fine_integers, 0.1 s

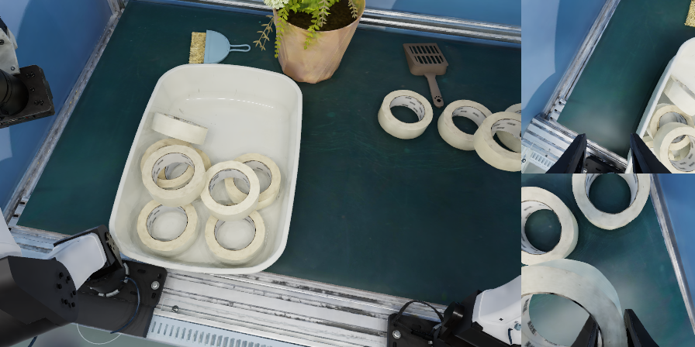R 360 -434 133, 25 -16 -96, -37 -93 6, 22. L 189 420 262, 43 23 -87, 49 -87 1, 42. Camera -117 -1 746, 47 9 -88, 19 -98 0
35996,-43405,13343,29483,-5544,4189,2204,18885,42004,26163,-28364,-7380,-7427,4180

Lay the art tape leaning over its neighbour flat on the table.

36558,-46011,11706,29602,-6378,4506,0,18880,41997,26150,-28374,-7381,-7436,4192
